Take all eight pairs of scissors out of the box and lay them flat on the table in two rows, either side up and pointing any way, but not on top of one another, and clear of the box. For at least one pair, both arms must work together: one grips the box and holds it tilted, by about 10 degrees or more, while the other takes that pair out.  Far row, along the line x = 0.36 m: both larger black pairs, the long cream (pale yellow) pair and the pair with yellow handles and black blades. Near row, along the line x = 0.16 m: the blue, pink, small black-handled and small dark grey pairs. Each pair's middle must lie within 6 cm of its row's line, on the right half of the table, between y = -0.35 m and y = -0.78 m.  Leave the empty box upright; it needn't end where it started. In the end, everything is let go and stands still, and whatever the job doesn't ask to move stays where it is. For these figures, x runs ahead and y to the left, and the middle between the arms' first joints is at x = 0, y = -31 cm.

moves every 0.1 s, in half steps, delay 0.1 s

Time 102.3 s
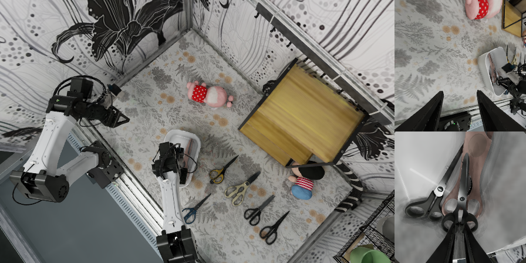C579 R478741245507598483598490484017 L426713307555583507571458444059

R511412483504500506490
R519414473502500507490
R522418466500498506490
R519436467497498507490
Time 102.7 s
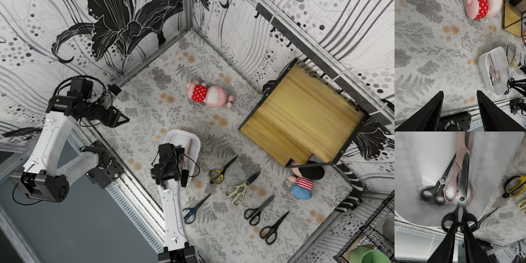C579 R480728244506599488598492482017 L426713307555583507571458444059

R513448471498498506490
R505472482496496505490
R500490489496496505490
R496512494494498504490
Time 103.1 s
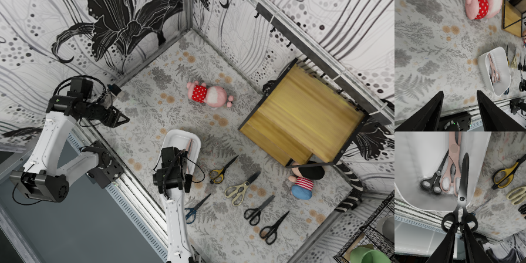C579 R483719240506599488598492482017 L426713307555583507571458444059

R496530499492498503490
R496530500492498503490
R496530500492498503490
R496528500492498503490
R496528500492498503490
R496528500492498503490
R496528499492498503490
R496528500492498503490
R496526500493500502490
R496524500495500502490
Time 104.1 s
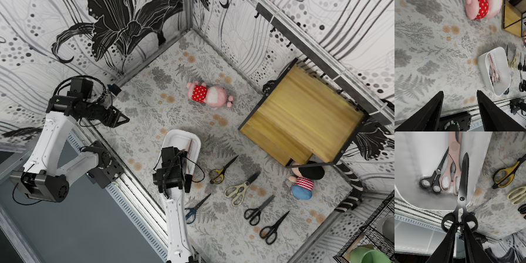C579 R483720240506599487598492483017 L426713307555583507571458444059

R496522500
R496522500
R496522500
R496522500
R496522500
R496522500
R496520499
R498516499
